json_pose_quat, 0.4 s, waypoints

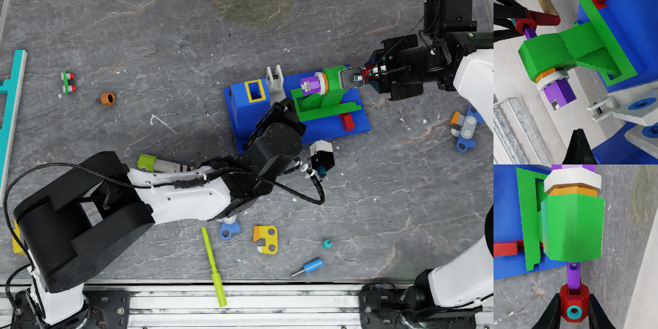R 419 -239 118, 40 34 -85, 86 19 48, 27. L 356 -80 110, 88 -34 -34, -18 42 -89, 0. Camera 3 6 815, 32 -1 -95, -1 -100 1
{"right": {"position": [0.419, -0.239, 0.118], "rotation": [0.061, 0.577, 0.770, 0.264], "gripper": 0.027}, "left": {"position": [0.356, -0.080, 0.110], "rotation": [0.399, -0.345, 0.742, -0.414], "gripper": 0.000}}

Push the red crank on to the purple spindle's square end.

{"right": {"position": [0.419, -0.239, 0.117], "rotation": [0.058, 0.573, 0.773, 0.267], "gripper": 0.000}, "left": {"position": [0.372, -0.088, 0.102], "rotation": [0.399, -0.343, 0.743, -0.414]}}
